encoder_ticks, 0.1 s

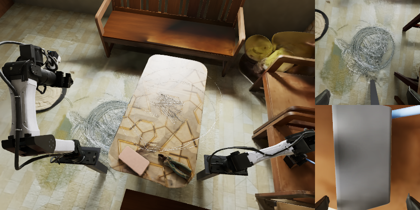R joints -72 162 101 -6 17 -15, 121 -928 71, -15 -46 -88, -84 -41 35, 92. L joints 12 77 99 -85 5 10, 271 442 582, 48 2 -88, 1 -100 -1, 92. Camera -180 -16 1241, 48 1 -88, 6 -100 2
1226,3891,3201,1984,2242,1873,92,2182,2919,3171,1086,2108,2165,92

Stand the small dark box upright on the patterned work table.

1220,3928,3234,1994,2230,1864,92,2182,2919,3171,1086,2108,2165,92
